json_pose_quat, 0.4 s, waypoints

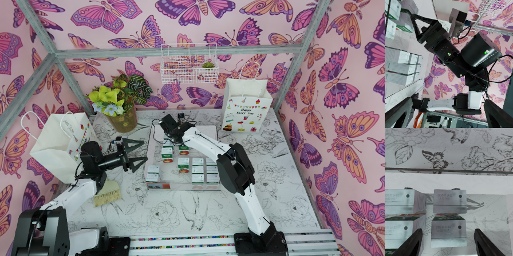R 441 -7 118, 56 -7 -82, -4 -100 5, 63. L 301 148 236, 39 -92 -9, 18 -2 98, 91. Camera -133 -40 919, 62 -1 -78, -3 -100 -1
{"right": {"position": [0.441, -0.007, 0.118], "rotation": [0.032, 0.955, -0.012, 0.295], "gripper": 0.063}, "left": {"position": [0.301, 0.148, 0.236], "rotation": [0.671, 0.709, 0.203, 0.081], "gripper": 0.091}}

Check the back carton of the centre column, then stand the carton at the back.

{"right": {"position": [0.355, -0.011, 0.138], "rotation": [-0.012, 0.987, -0.010, 0.162]}, "left": {"gripper": 0.092}}
